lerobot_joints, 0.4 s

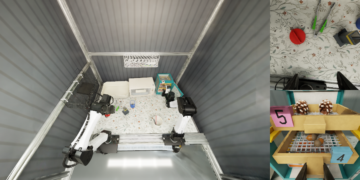R joints -3 113 44 60 -1 -1, 505 -321 124, 99 -2 -16, -2 -100 0, 26. L joints -13 58 64 -77 -7 -21, 197 282 205, 33 5 -94, 16 -99 1, 60. Camera -115 49 882, 63 0 -77, -1 -100 -1
{"right_j1.pos": -2.6, "right_j2.pos": 112.6, "right_j3.pos": 43.6, "right_j4.pos": 60.0, "right_j5.pos": -1.5, "right_j6.pos": -0.6, "right_grip.pos": 28, "left_j1.pos": -12.7, "left_j2.pos": 58.3, "left_j3.pos": 64.0, "left_j4.pos": -77.0, "left_j5.pos": -7.1, "left_j6.pos": -21.1, "left_grip.pos": 65}

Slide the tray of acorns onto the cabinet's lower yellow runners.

{"right_j1.pos": -2.4, "right_j2.pos": 115.6, "right_j3.pos": 49.2, "right_j4.pos": 57.9, "right_j5.pos": -1.3, "right_j6.pos": -0.5, "right_grip.pos": 25, "left_j1.pos": -12.7, "left_j2.pos": 58.3, "left_j3.pos": 64.0, "left_j4.pos": -77.0, "left_j5.pos": -7.1, "left_j6.pos": -21.1, "left_grip.pos": 64}
